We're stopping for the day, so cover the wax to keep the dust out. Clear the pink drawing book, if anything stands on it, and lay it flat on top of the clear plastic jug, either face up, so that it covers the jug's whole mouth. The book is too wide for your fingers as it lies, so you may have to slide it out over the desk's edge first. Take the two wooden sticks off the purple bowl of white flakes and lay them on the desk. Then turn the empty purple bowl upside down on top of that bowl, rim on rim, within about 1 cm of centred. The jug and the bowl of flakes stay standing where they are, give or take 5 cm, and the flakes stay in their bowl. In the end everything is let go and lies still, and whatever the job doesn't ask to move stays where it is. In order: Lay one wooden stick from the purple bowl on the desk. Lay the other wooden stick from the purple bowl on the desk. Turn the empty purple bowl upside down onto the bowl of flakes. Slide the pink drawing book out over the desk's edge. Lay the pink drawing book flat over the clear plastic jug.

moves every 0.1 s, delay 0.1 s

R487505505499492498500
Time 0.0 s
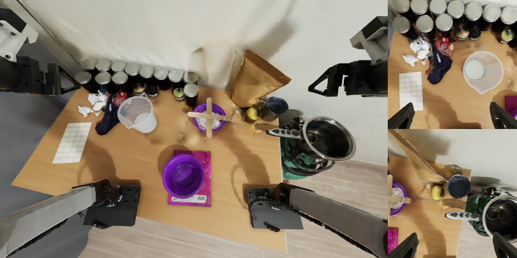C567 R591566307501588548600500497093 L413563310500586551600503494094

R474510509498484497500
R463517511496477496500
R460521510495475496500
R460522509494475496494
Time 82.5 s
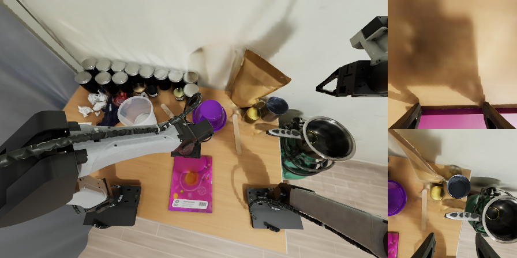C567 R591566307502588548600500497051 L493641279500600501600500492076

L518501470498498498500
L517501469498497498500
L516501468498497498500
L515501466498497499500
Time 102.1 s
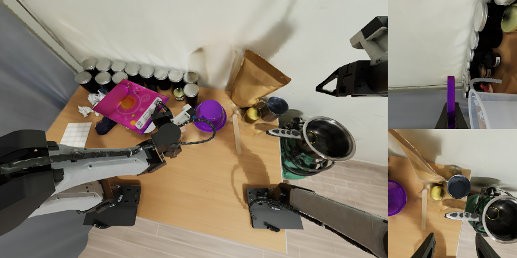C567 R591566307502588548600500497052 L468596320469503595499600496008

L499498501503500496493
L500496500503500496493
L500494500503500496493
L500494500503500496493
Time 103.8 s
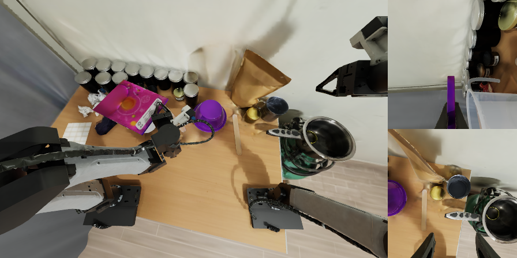C567 R591566307502588548600500497052 L467598320469503595498600496008

L498504498504500494493
L496510497504500494493
L496512497503500495493
L497505498504500494493
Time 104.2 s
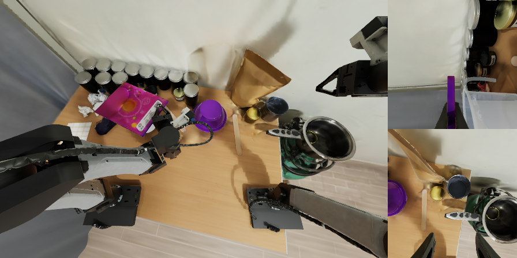C567 R591566307502588548600500497052 L467601319469503595498600496008

L498501499504500493493
L499500499504500493493
L499503498504500494493
L499502499504500494493
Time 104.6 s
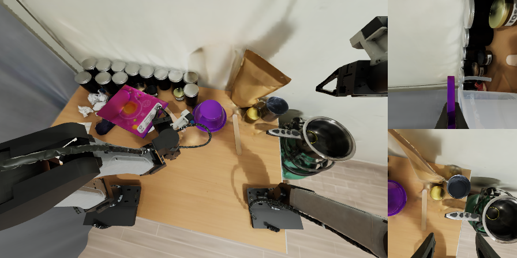C567 R591566307502588548600500497052 L466604319469503595498600496008

L499502499504500495493
L499500499504500494493
L499499499503500496493
L499499499501500497493
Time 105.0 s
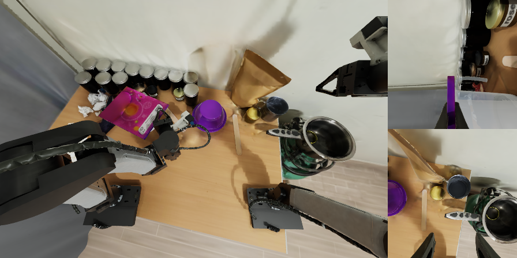C567 R591566307502588548600500497052 L466606319469503595499600497008

L499498499
L499498499
L499498499
L499498499
L499498499
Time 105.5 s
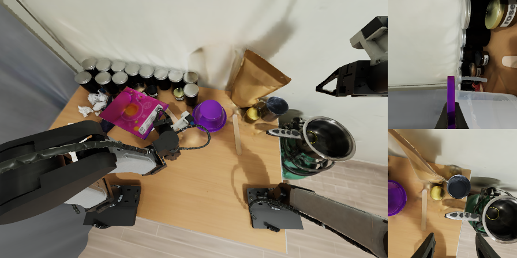C567 R591566307502588548600500497052 L466607319469503595500600497008

L499499499
hold
hold
hold
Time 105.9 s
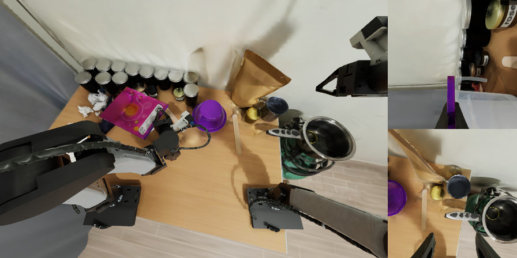C567 R591566307502588548600500497052 L466606319469503595501600497008

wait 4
L499503499502500499514
L499506499502500498513
L500507500501500499511
L502505501500500501500
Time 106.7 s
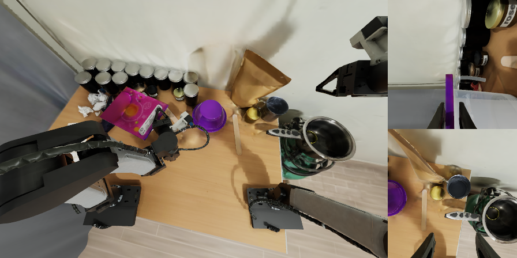C567 R591566307502588548600500497052 L465608318469503595502600498019

L502501501501500500532
L502501501501500500532
L502501501500500500517
L502501501
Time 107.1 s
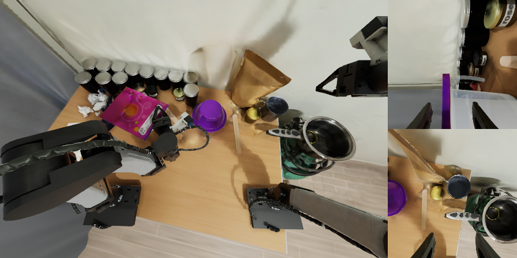C567 R591566307502588548600500497052 L465608318469503595502600498051

L502501501
L502500501
L511498499501500499500
L519496496502500498500
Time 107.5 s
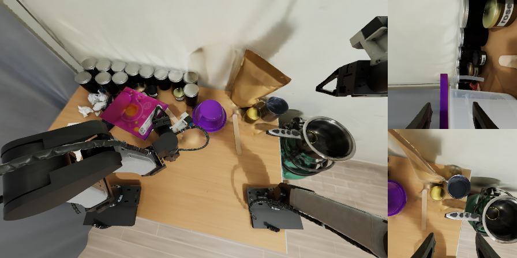C567 R591566307502588548600500497052 L465608318469503595502600497051

L526496492502500497500
L529499489
L519502492
L515503492
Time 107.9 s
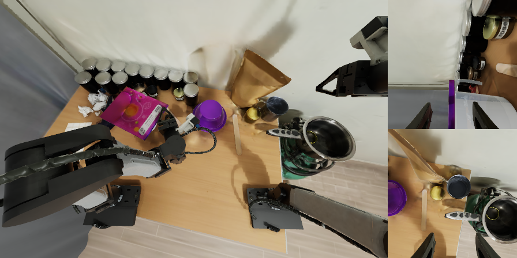C567 R591566307502588548600500497052 L472607316471502596506600500051

L513504492
L515503491501498502500
L515502492
L511502493
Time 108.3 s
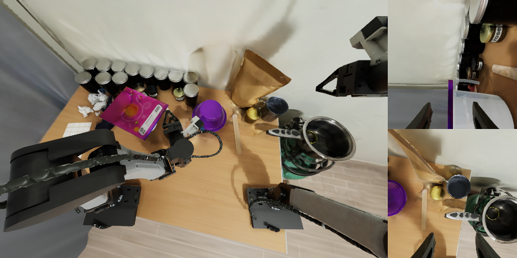C567 R591566307502588548600500497052 L476607313470502595505600500051

L510498495
L510496496
L506500498500500501500
L501503500499500503500
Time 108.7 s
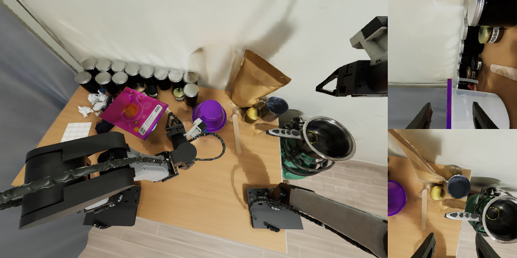C567 R591566307502588548600500497052 L478607311469501595504600501051

L499505501498500504500
L499505501498500504500
L500504500499500503500
L500503500
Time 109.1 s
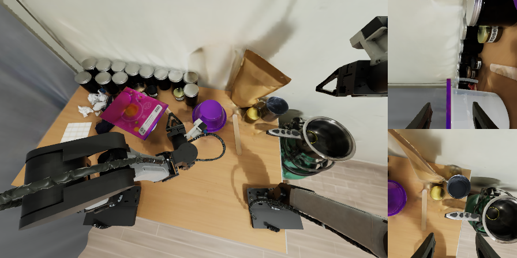C567 R591566307502588548600500497052 L478608311469501595502600500051

hold
hold
L501502500
L501503500
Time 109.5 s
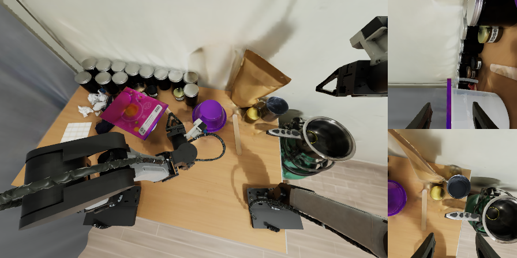C567 R591566307502588548600500497052 L478607311469501595503600500052

L501504500
L501504500
L500504500
L501504500
L501504500
L500504500
L500504500
L500504500
L501504500
L501504500
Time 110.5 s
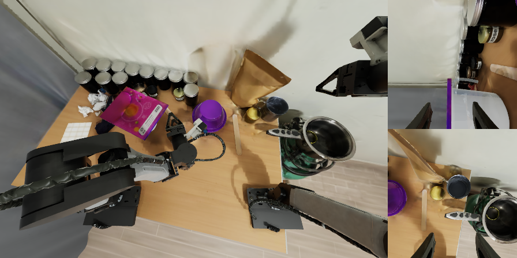C567 R591566307502588548600500497052 L478607311469501595503600500052

L501503500
hold
hold
hold
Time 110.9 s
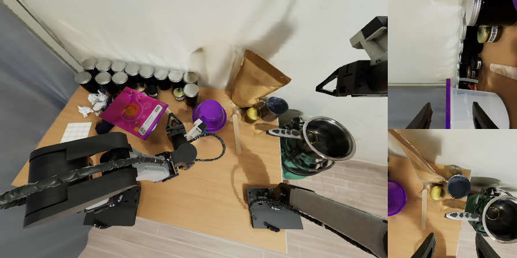C567 R591566307502588548600500497052 L478608311469501595502600500052

hold
hold
hold
hold
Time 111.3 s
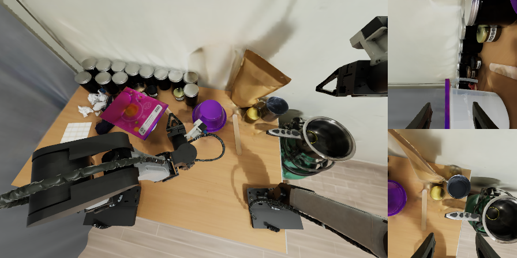C567 R591566307502588548600500497052 L478608311469501595501600500052

done
